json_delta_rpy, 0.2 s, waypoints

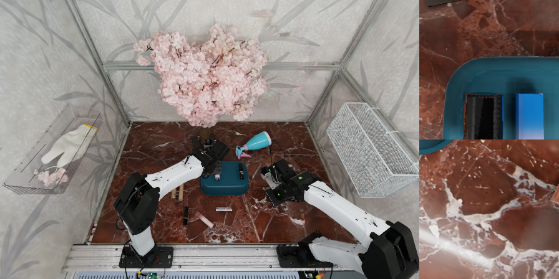R 209 -207 103, 23 6 -97, 43 -90 5, 38. L 338 62 130, 49 -2 -87, 1 -100 3, 21. Camera -117 60 889, 63 0 -77, 0 -100 0

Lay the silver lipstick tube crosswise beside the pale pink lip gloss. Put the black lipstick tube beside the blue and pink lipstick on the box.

{"right": {"position": {"x": 5.0, "y": -38.9, "z": 6.1}, "rotation": {"roll": 2.7, "pitch": -2.9, "yaw": -13.5}}, "left": {"position": {"x": -0.6, "y": 0.2, "z": -37.5}, "rotation": {"roll": 1.2, "pitch": 2.3, "yaw": -0.9}, "grip": 0.18}}
